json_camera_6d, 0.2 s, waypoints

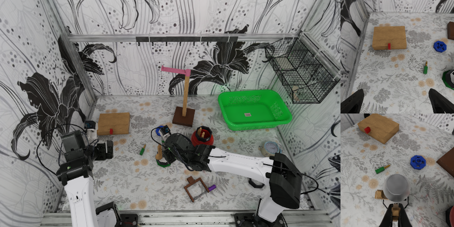R -15 150 840, -46 -6 89, 80 -46 38, 10. L -289 128 771, 0 -15 99, 100 -1 0, 91. Camera 919, 0 -63 -78
{"right": {"position": [-0.015, 0.150, 0.840], "rotation": [-0.389, -0.884, -0.258, 0.799, -0.464, 0.382], "gripper": 0.010}, "left": {"position": [-0.289, 0.128, 0.771], "rotation": [-0.006, -0.989, -0.150, 1.000, -0.006, -0.001], "gripper": 0.091}}

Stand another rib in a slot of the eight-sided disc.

{"right": {"position": [-0.009, 0.149, 0.842], "rotation": [-0.231, -0.952, -0.202, 0.940, -0.272, 0.205], "gripper": 0.000}, "left": {"position": [-0.290, 0.128, 0.771], "rotation": [-0.006, -0.989, -0.150, 1.000, -0.007, 0.001], "gripper": 0.091}}
